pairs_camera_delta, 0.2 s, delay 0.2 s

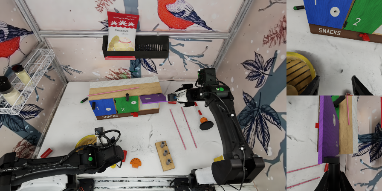R 154 3 731, -58 5 81, -10 -99 -1, 17. L -181 232 776, -3 -28 96, 97 -23 -4, 51. Camera 883, 2 -63 -77

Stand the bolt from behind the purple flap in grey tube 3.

R: position x=+0 y=+0 z=+0 rotation rx=-0.1 ry=+0.0 rz=+0.1 grip=-17 | L: position x=+70 y=-49 z=+12 rotation rx=+16.0 ry=+6.1 rz=-1.0 grip=-21
